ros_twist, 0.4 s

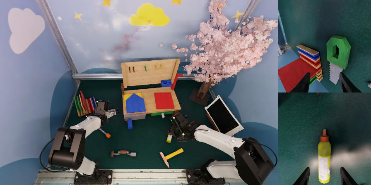R 230 -161 56, 33 12 -94, -39 -89 -25, 54. L 359 315 75, 59 28 -76, -73 -23 -65, 52. Camera -124 68 897, 63 -1 -77, -1 -100 1

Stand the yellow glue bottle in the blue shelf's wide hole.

right_twist: {linear: {x: 0.001, y: 0.000, z: 0.000}, angular: {x: 0.01, y: 0.01, z: -0.01}}
right_gripper: {position: 0.054}
left_twist: {linear: {x: 0.033, y: 0.015, z: -0.004}, angular: {x: -0.27, y: 0.60, z: -0.05}}
left_gripper: {position: 0.067}
